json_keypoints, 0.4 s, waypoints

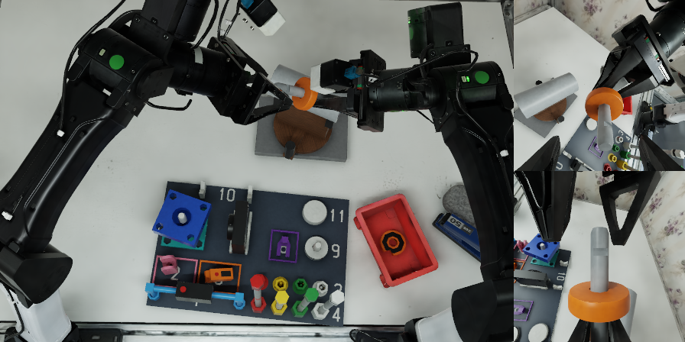R 345 -114 298, 19 83 -52, 96 -5 27, 14. L 337 -44 336, 11 -81 -58, -79 -42 44, 71. Camera -23 -23 990, 34 0 -94, 1 -100 1
{"right": {"points": [322.9, -213.5, 360.6, 329.0, -113.1, 293.1, 361.4, -114.6, 302.2]}, "left": {"points": [323.4, 52.8, 405.6, 300.9, -63.4, 356.1, 372.7, -25.0, 316.4]}}

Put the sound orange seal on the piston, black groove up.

{"right": {"points": [323.0, -213.2, 360.6, 335.4, -113.1, 294.8, 354.7, -114.0, 300.1]}, "left": {"points": [323.0, 52.8, 409.6, 300.2, -64.5, 363.0, 373.1, -27.8, 323.4]}}
